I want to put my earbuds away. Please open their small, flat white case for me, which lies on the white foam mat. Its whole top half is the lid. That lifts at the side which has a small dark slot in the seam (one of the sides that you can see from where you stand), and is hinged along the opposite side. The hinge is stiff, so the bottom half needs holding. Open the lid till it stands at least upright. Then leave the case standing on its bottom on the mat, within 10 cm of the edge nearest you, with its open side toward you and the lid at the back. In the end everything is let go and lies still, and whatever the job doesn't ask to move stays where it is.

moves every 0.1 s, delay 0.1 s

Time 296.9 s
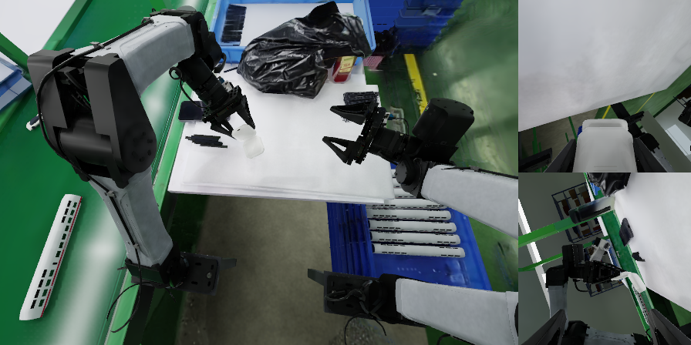C568 R535602319416516551496593464078 L487614324547581465588458522053

L485510480494506529500
L485511482496506529500
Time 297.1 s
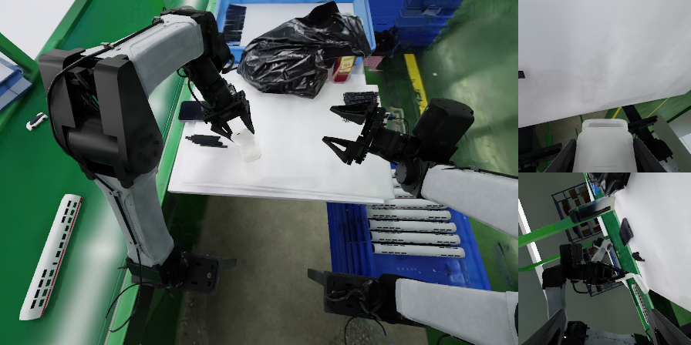C568 R535602319416516551496593464078 L486616322536586463593469518053

L484514484495506528500
L484517485494505527500
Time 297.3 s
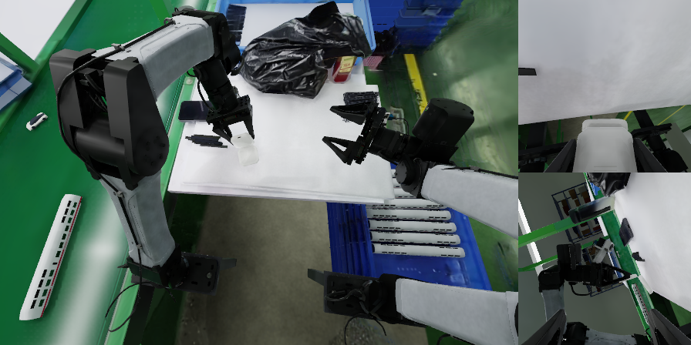C568 R535602319416516551496593464078 L485619320524590463597480514053

L486513487494503521500
L487511488492501514500
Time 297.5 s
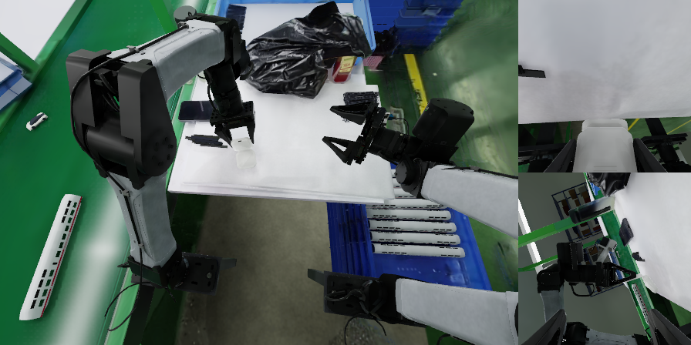C568 R535602319416516551496593464078 L485622320513591461599491511053

L489507489492499509500
L491507489491499506500
